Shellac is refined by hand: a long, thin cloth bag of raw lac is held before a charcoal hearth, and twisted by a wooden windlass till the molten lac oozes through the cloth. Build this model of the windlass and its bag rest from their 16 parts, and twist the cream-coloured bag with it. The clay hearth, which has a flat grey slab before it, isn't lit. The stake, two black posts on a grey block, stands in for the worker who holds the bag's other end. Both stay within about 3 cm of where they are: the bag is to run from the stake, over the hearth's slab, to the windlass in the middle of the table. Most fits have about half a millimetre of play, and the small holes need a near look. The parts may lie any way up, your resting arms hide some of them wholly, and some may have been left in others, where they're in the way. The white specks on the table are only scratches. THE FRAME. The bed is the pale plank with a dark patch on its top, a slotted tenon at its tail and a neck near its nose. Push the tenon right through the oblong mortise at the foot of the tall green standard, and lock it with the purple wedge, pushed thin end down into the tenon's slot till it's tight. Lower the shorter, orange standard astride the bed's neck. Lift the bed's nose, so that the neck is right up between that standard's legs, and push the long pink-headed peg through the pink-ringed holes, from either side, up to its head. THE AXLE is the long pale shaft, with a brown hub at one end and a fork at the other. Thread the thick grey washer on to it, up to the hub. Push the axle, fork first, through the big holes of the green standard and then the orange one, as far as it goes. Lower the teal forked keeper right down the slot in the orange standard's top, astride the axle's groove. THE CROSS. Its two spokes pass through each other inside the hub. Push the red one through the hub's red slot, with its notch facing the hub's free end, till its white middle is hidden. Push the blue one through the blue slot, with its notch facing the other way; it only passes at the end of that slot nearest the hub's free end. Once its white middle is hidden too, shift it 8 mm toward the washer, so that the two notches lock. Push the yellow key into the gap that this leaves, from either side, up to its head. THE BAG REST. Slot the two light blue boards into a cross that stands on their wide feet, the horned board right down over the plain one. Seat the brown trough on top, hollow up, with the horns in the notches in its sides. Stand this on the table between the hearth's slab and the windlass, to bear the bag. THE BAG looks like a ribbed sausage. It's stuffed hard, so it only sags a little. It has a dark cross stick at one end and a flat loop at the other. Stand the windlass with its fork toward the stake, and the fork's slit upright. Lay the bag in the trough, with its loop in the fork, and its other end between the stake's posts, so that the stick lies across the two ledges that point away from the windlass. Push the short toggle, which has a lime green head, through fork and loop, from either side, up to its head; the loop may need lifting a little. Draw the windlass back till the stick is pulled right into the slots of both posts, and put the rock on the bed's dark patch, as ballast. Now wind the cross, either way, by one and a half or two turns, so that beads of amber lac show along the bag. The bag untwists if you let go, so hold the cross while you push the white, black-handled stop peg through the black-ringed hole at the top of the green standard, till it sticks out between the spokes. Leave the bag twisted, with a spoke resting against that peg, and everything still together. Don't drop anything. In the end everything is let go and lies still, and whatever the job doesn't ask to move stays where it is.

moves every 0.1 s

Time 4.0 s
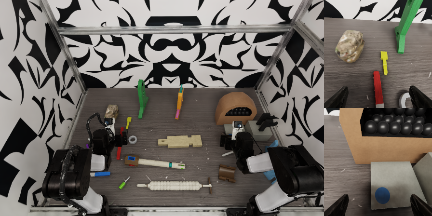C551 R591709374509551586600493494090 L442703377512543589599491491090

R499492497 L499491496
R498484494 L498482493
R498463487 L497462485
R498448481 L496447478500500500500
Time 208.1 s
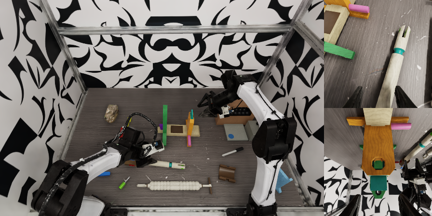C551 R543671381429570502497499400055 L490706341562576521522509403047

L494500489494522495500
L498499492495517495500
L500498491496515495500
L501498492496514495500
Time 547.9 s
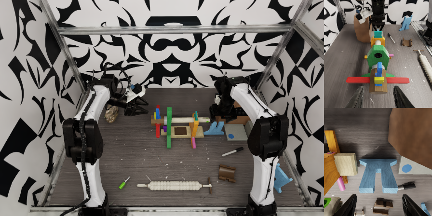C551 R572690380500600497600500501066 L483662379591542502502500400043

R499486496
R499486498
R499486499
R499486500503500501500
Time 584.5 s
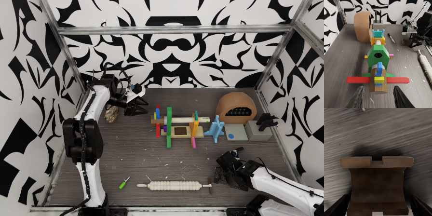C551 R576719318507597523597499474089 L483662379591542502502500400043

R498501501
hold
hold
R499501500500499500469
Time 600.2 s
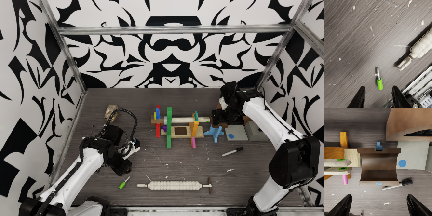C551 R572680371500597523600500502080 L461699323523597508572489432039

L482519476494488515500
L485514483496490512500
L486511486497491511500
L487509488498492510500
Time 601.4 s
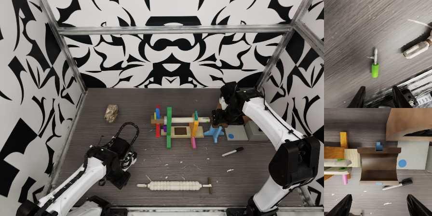C551 R572680371500597523600500502080 L456706311506600500584496445039

L493503497500498505500
L493503498500499505500
L493503498500499504500
L493503498500500504500
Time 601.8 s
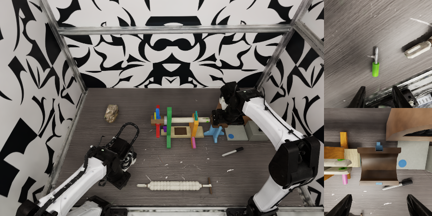C551 R572680371500597523600500502080 L455706311504600500584497446039

L494502499500500504500
L496501500
hold
hold
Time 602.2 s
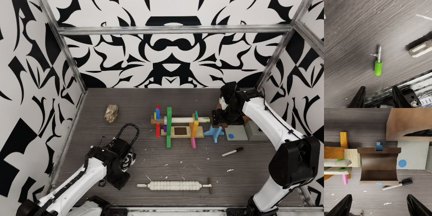C551 R572680371500597523600500502080 L454707311501600501585500447039

hold
hold
L500506499499501500500
L499513499499502500500
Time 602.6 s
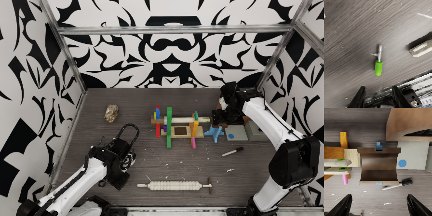C551 R572680371500597523600500502080 L454708310500600500585500447039

L499520500499503500500
L500522504501504499500
L502519507502505498500
L503516509503505498500
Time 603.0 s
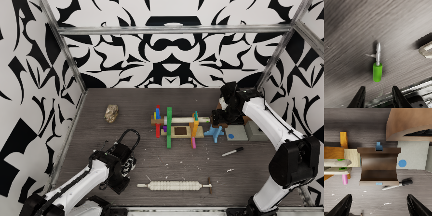C551 R572680371500597523600500502080 L453715308499600496583499444039

L503512510503504498500
L503510509503503498500
L502509508503502498500
L502509507503501498500
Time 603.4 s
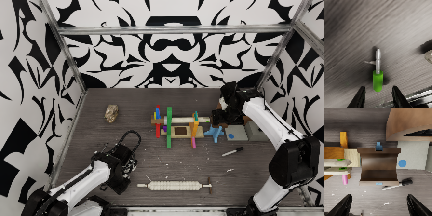C551 R572680371500597523600500502080 L453718309499600497581499442039

L502510507
L502509507
L502506507
L502503507
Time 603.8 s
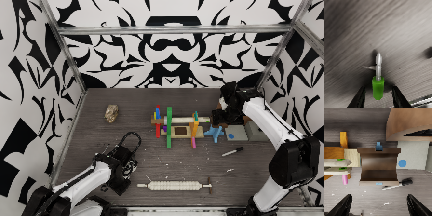C551 R572680371500597523600500502080 L453720309499600498581499442039

L502501506
L501501505
L501501503
L501501502
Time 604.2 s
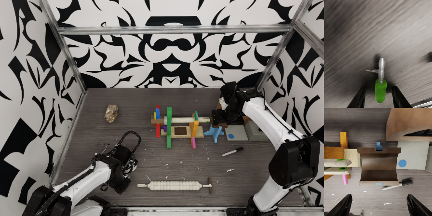C551 R572680371500597523600500502080 L453721310500600500581500442039

hold
hold
hold
L500500500499500500461
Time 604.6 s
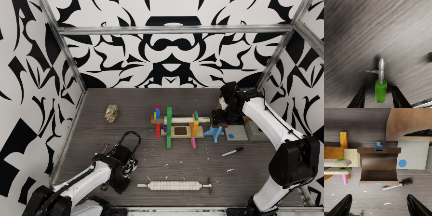C551 R572680371500597523600500502080 L453721311500600500581500441027

L500500500499500500461
L500500499499500500484
L500500499500500500487
L500500499500500501487
L500500499500500501487
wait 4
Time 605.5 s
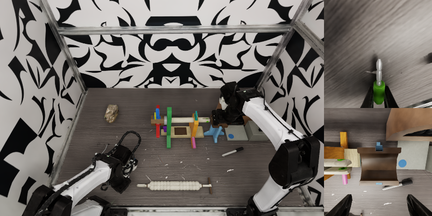C551 R572680371500597523600500502080 L453721311500600500581500441013

L500492499
L500484499
L503473509500496500490
L507463522501492499490
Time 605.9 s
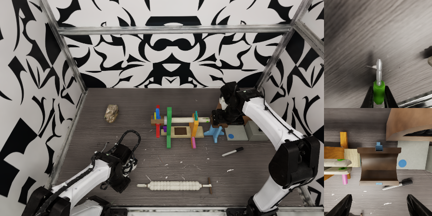C551 R572680371500597523600500502080 L454717312500600499582499443013

L511471536502487499490
L511485539501483500490
L509496535500483500490
L511498540503481499490
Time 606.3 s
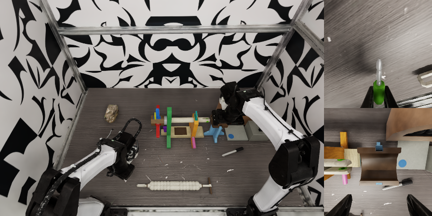C551 R572681371500597523600500502080 L457713322499600497589499454013

L514496548505480498490
L514495549506481498490
L514496550506481498490
L514496549506480498490
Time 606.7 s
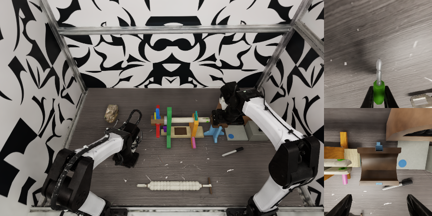C551 R572680371500597523600500502080 L461714334499600498596500470013

L513496547505481498490
L513496548505480498490
L513496549505480498490
L512497546505481498490
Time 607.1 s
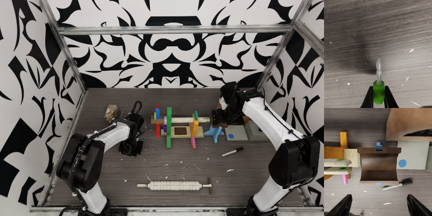C551 R572681371500597523600500502080 L465715348500600501599500488013

L512497544504481498490
L510497539504482499490
L509496536503484499490
L506496529502486499490
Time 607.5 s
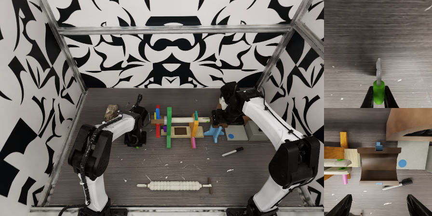C551 R572681371500597523600500502080 L469715360501600504600499503013

L503496521501489500490
L501500515501491500490
L500503511500493500490
L500504511500494500490
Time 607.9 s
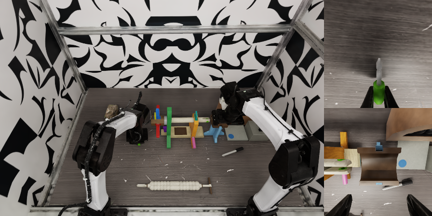C551 R572681371500597523600500502080 L470716363500600503599499511013

L501503513501495500490
L501502515502496500490
L501502515503496500490
L501502516503496500490
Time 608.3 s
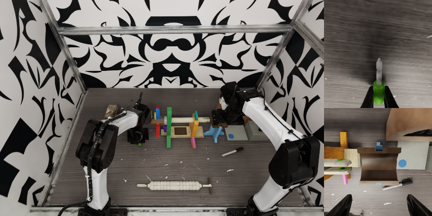C551 R572681371500597523600500502080 L470719365500600502599500514013

L501500514503497500490
L500498513503497500490
L499497511503498500490
L499496510503498500490
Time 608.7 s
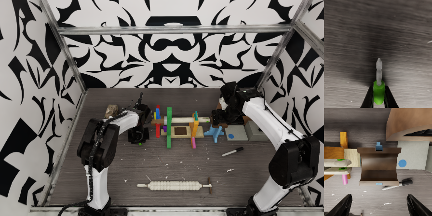C551 R572681371500597523600500502080 L470719366500600503599500516013

L499496510
L499496509
L499497508
L499499505
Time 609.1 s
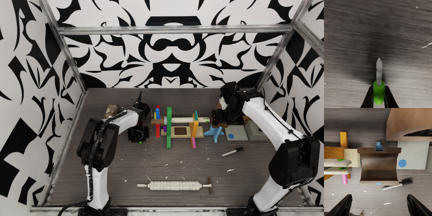C551 R572681371500597523600500502080 L470718368501600505599499517013

L499500502
hold
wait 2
L500502500499501499490
L500505499498500499490
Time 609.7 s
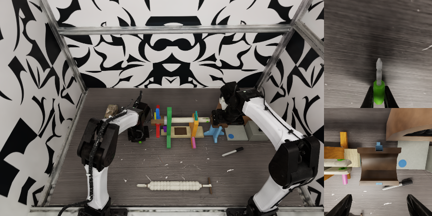C551 R572681371500597523600500502080 L470719368500600505598499517013

L500508498497500499490
L502509496496501499490
L503509496496501498490
L503506497496501498490
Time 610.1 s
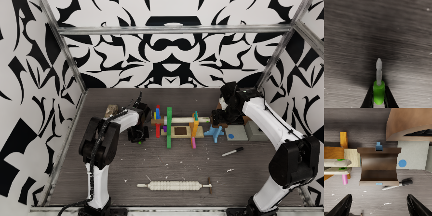C551 R572681371500597523600500502080 L470720368499600503598500518013

L503506496497501498490
L503505495497501498490
L503505494497501498490
L503505494497501498490
L503505495497501498490
L502505496
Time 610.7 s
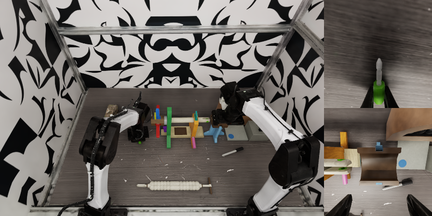C551 R572681371500597523600500502080 L470720368500600502598500518013

L502505496
L502505496
L502505496
L502505496
L502505496
L502505496
L502505496
L502505496
L502505496
L501503498499500500490
L499500500
L499500500500500500514
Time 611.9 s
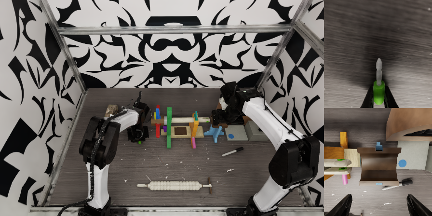C551 R572681371500597523600500502080 L469720368500600501598500518014

L500500500500500500512
L500500500500500500510
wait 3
L501492499
L501484499
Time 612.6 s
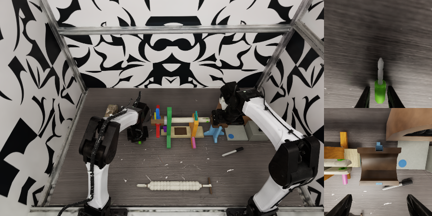C551 R572681371500597523600500502080 L469720368500600501598500518025

L501470501
L500456501
L499460501
L498469497
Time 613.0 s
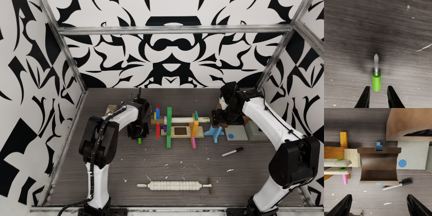C551 R572681371500597523600500502080 L470715369501600500598499518025

L497477495
L498479496
L498479499503500500500
L499479500504500500500
